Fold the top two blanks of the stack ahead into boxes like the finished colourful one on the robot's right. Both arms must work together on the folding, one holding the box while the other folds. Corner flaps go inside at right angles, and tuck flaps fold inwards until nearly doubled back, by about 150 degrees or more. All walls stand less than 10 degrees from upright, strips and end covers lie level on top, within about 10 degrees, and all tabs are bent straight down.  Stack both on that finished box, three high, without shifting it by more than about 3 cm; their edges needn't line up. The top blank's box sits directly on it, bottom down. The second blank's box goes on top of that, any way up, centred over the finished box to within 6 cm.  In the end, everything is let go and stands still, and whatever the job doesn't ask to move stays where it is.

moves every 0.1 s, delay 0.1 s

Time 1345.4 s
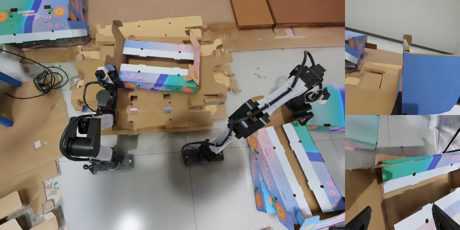C569 R642696319546580461501455410084 L438698384502486599597475494003

R503525493498503508508 L499496502
R503523496498502507508 L499496502
R504524497498502506500 L499496502
R505523497498502505500 L499496502
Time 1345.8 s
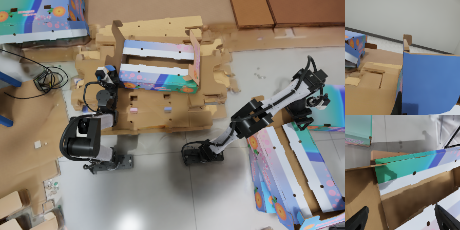C569 R643700317541582459500455411091 L438698384502486599597475494003

R504522497498502505500 L499496502
R504520497498502505500 L499496502
R505520497498502505500 L499496502
R505520497498502505500 L499496502
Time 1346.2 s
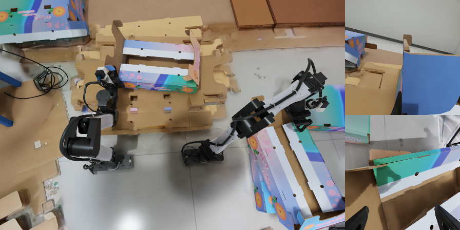C569 R644703316539583459500455410091 L438698385502486599597475494003

R503518498498502504500 L500496502
R502515498498501504500 L500496502
R502513499498501503500 L499496502
R502512499498500503500 L499496502
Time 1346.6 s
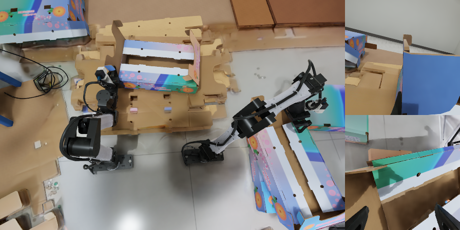C569 R644705316537583458499455410091 L438698385502486599597475494003

R502512499498500503500 L499496502
R502511498498500504500 L499496502
R502509499498500503500 L499496502
R501506499 L499496502
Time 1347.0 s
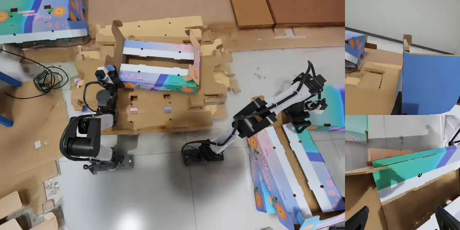C569 R644707316536583457499455411091 L438698385502486599597475494003

L499496502
L499496502
L499496502
L499496502
L499496502
R502504497500501500500 L499496502
R503509494 L499495502
R504514492501502499500 L499496502
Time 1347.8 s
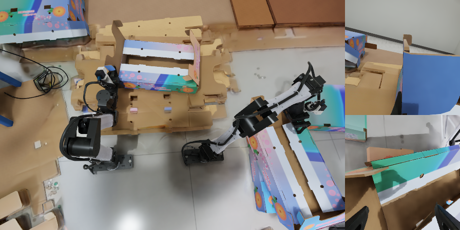C569 R645709315535583457499454411091 L438698385502486599597475494003

R503515491 L499496502
R503513491501501499500 L499496502
R503510492502501498500 L499495502
R503508492502501498500 L499496502
